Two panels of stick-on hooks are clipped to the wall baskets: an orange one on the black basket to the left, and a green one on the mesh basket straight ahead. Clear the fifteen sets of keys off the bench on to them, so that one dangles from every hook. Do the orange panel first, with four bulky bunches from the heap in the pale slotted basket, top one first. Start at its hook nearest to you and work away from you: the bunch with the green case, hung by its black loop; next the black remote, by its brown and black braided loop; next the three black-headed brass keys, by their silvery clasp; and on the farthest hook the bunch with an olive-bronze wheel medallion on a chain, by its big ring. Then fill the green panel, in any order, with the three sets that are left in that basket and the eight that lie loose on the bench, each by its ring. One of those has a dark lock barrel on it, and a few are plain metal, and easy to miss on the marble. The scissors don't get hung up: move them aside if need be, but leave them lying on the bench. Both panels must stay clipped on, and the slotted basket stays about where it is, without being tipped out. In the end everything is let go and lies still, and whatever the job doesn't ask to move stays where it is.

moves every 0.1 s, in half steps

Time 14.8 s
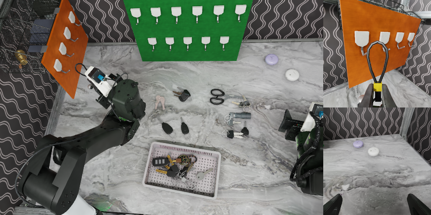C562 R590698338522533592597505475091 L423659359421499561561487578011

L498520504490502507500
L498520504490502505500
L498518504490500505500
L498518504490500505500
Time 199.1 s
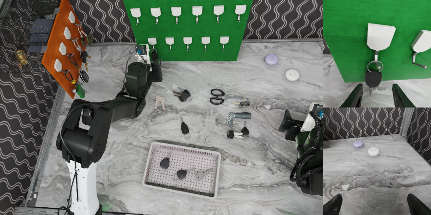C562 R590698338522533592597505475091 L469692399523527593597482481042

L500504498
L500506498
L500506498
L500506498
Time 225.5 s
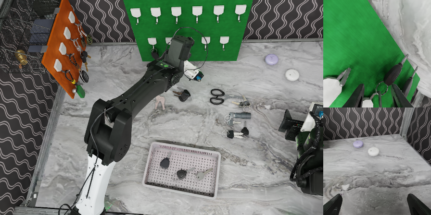C562 R590698338522533592597505475091 L490690401499558581437563455038

L498510494
L498510494
L498510494
L498508496
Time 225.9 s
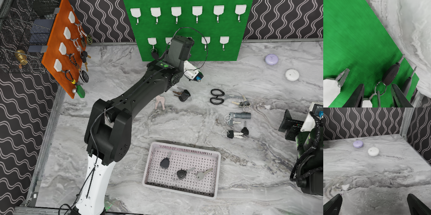C562 R590698338522533592597505475091 L490691401499559581436562454038

L498506496
L498506498
L500504498
hold
L498504498
hold
hold
L500504498
L500504498
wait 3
L498486472
L497470448
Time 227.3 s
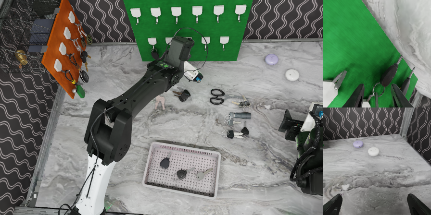C562 R590698338522533592597505475091 L490691400499560580436561453038

L496460428500496496500
L497426426503490488500
L502408440506478472500
L497416450503466458500
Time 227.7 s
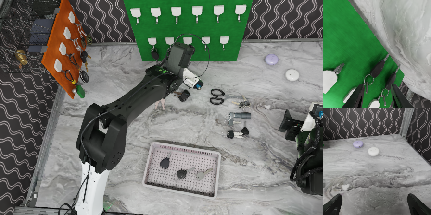C562 R590698338522533592597505475091 L489689390498563577441562448038

L483446459497454448500
L476472463490446442500
L476480465488440441500
L478474465488436437500
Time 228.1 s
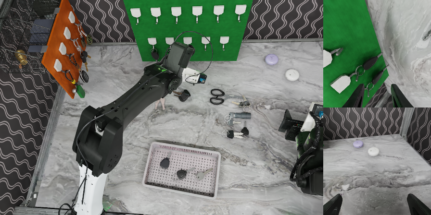C562 R590698338522533592597505475091 L487689386495569572472569433038

L482466469492434434500
L484466471492432434500
L482470471492430436500
L480470473492430438500
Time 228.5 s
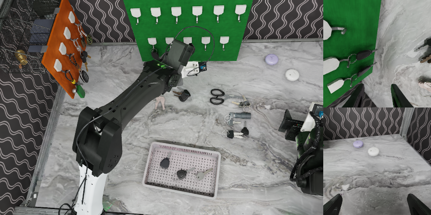C562 R590698338522533592597505475091 L485687383493574567515567427038

L478478473490428440500
L476488471488426443500
L474494472489424445500
L476504469489424447500
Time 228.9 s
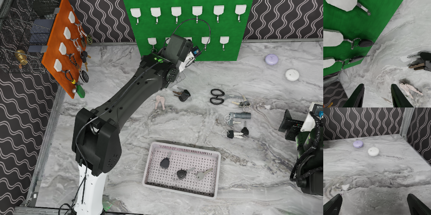C562 R590698338522533592597505475091 L483685381492578562551557436038

L476512469487422451500
L476516469487422453500
L476516471487420455500
L474520470487418457500
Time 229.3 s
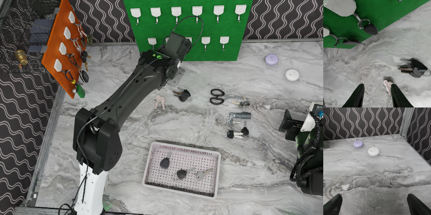C562 R590698338522533592597505475091 L480686378490583555586535462038

L474522472487418459495
L474522470488416461495
L474522468488416465494
L474522468490416467494
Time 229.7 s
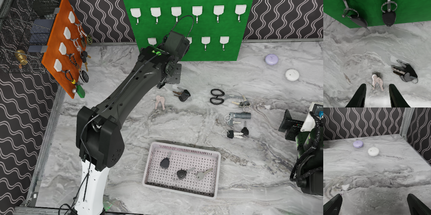C562 R590698338522533592597505475091 L478688376487587547599515498031

L474524466490416469494
L472526466490414471494
L472524468490412473494
L472526468490412475495
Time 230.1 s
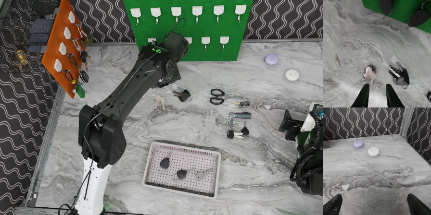C562 R590698338522533592597505475091 L475691373485591539593499538023

L472526466491412477500
L470528462489412479500
L472530464489414483500
L472532462489418485500
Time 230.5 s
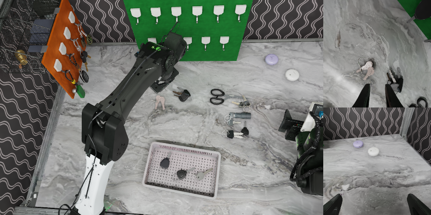C562 R590698338522533592597505475091 L473694371482593531569489572022

L474538464487432491500
L474542464486446497500
L478550467482466503500
L480556471480480507500
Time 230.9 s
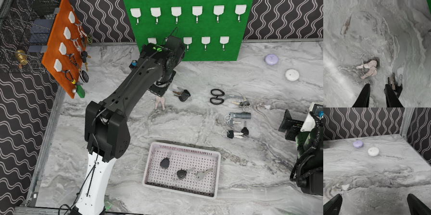C562 R590698338522533592597505475091 L471699369480595525549488586022

L480556473481490511500
L480554475481494511500
L483536477485496511500
L483520477487498509500
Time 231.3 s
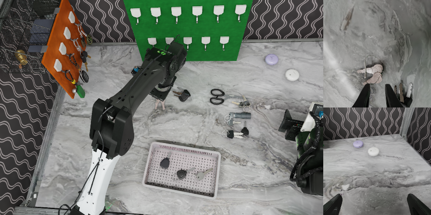C562 R590698338522533592597505475091 L471707368477596518546494589022

L485506479488498507500
L485500479490500507500
L483502479490500507500
L483506477489500509500
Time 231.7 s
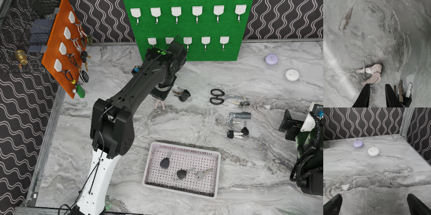C562 R590698338522533592597505475091 L471707368477596518545494589022

L483506477489500509500
L483506477489500509500
L483506477489500509500
L483506477489500509500
L485506481490500507500
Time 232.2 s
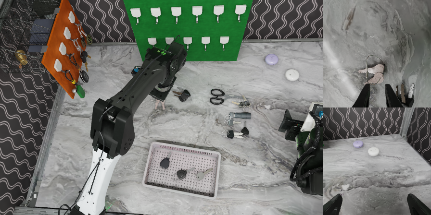C562 R590698338522533592597505475091 L471707367476596517545495589022

L485504485492500506500
L487504485494500506500
L487504485494500506500
L487504485492500506500
L487504485492500506500
L487504485494500506500
L487504485494500506500
L487504485494500506500
L487504485494500506500
L487504485494500506500
L487504485494500506500
L487502487494500504500
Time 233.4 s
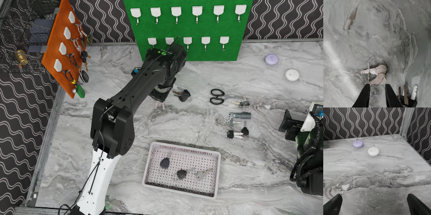C562 R590698338522533592597505475091 L470708366476596515545497589022

L489498491496500504500
L492494495
L494494496
L494494496
L494494496
L494494496
L492500497
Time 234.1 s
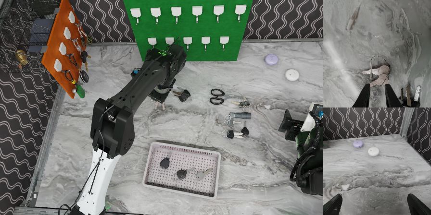C562 R590698338522533592597505475091 L470709365475596514545499589022

L490506495496502504500
L488508495496502504500
L488510499
L488512499496502504500
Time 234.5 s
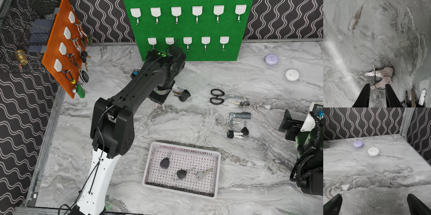C562 R590698338522533592597505475091 L469710364474596512545501589022

L490512499496504504500
L494512500498504504500
L494518498496504504500
L494518498496504504500
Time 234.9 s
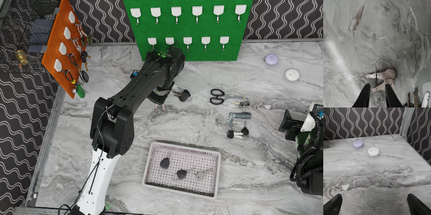C562 R590698338522533592597505475091 L468711364474596512545502589022

L494522498494504504500
L492526497494504506500
L492528497492504506500
L492522499494504504500
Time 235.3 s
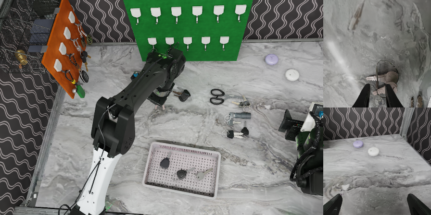C562 R590698338522533592597505475091 L468714364473596510545504589022

L494516498496504504500
L494508500
L494506500
L494508498
L494508498
L494508498
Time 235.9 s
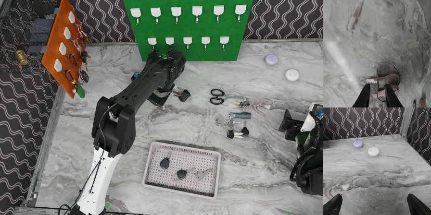C562 R590698338522533592597505475091 L468715364472596510546504589021

L494504500
L494504500
L494504500
L494504500
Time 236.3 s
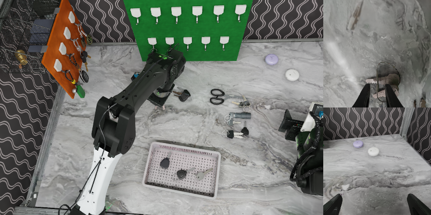C562 R590698338522533592597505475091 L468715364472596510546505589021

L494504500
L496504500
L496504500
L496504498
L496504500
L496504500
L496504498
L496504498
L496504498
L496504500
L496504498
L496504498
L496504498
L496504498
L498504500498500502495
L498504500498500502495
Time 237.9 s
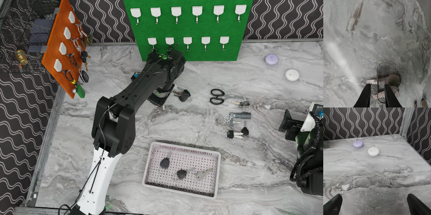C562 R590698338522533592597505475091 L467715364472596509547505588018

L498504500498500502494
L498500500500500502494
L500496500500500500495
L500494500500500500495
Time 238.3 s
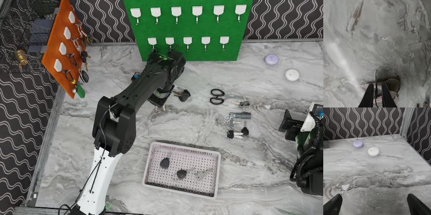C562 R590698338522533592597505475091 L467716363471595509547506588010

L500494500500500500495
L500496500500500500495
L500496500500500500496
L500496500
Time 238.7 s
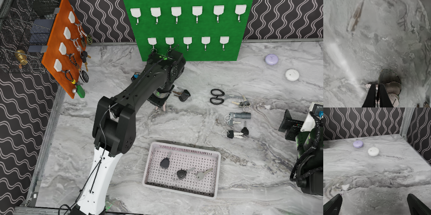C562 R590698338522533592597505475091 L467716363471595509547506588005

L500496500
L500496500500500500507
L500496500
L500496500
L500496500
L500496500
L502496502
L502496504
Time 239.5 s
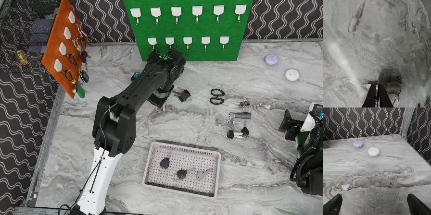C562 R590698338522533592597505475091 L467715363471595508547506588005

L502498504
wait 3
L504468506508500496500
L507434512515500491500
L507400516525504486500
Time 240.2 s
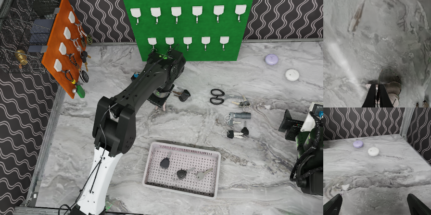C562 R590698338522533592597505475091 L467714363471595509547506588005

L507366520535508482500
L498334524549524477500
L490322531559538474500
L484328535567550478500
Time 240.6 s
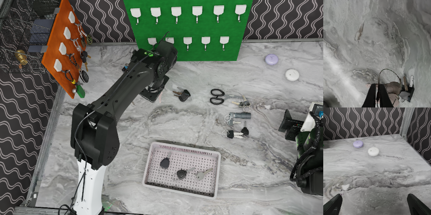C562 R590698338522533592597505475091 L465697363479595524554491584005

L487334547573556479500
L495344552579558487500
L501346554582558491500
L505346554586558497500
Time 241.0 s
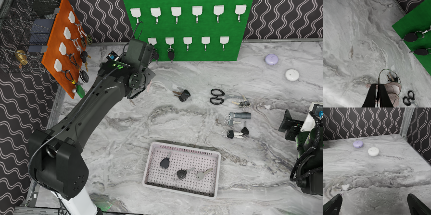C562 R590698338522533592597505475091 L459679365493585552571468563005

L507338554590556500500
L505334554595550506500
L505328552599548512500
L505326548603542518500
